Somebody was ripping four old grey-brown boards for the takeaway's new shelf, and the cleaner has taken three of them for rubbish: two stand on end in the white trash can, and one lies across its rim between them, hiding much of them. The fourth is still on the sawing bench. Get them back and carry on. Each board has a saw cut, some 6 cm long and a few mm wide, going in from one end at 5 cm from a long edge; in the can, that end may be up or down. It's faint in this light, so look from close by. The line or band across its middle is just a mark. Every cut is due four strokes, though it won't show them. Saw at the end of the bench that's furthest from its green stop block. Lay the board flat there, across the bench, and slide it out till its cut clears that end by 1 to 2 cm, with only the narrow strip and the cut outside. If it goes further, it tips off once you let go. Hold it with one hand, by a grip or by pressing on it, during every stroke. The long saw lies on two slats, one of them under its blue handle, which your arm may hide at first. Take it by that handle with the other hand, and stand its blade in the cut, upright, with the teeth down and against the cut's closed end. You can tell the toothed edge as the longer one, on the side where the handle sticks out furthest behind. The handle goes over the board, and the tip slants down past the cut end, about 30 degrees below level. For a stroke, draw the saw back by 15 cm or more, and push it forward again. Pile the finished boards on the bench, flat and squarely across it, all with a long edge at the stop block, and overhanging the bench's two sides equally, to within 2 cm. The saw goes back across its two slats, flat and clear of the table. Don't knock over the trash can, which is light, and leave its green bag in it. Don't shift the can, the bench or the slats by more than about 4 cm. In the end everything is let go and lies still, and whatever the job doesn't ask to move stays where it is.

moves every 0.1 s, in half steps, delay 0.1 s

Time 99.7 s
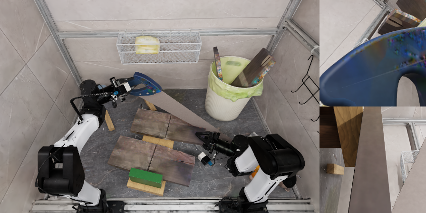C550 R539683355413500549499400498019 L470622385586488550540577450027

L383416522486510505490
L383424532480510502490
L386434543476506500490
L383436549473502500490
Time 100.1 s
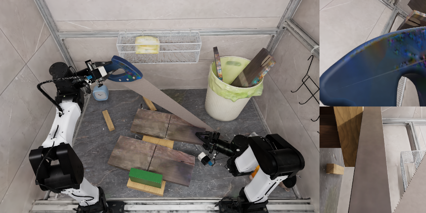C550 R539683355413500549499400498019 L451602387587489548535582455027

L397446547477500499490
L413458540482496498490
L443490535486494496490
L463512536489494494490
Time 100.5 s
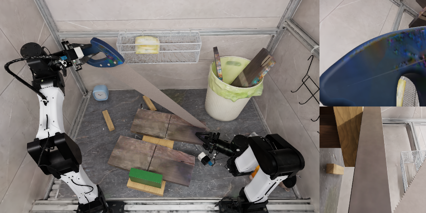C550 R539683355413500549499400498019 L437587390587492548532584456027

L490540533492492494490
L508558533495490491490
L544590525495488491490
L579596510500486492490
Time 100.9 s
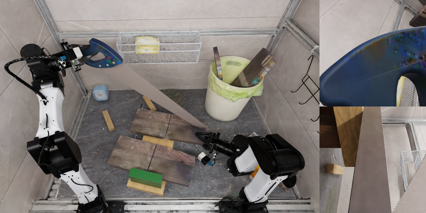C550 R539683355413500549500400498019 L437593392586492550535581453027

L604590493507488493490
L607582488509486492490
L604586490506486492490
L604594496499488490490
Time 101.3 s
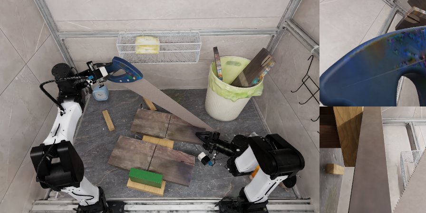C550 R539683355413500549500400498019 L456609388587489549537580453027

L588586499491492492490
L571574498486496494490
L537542502489496497490
L515522502492496497490
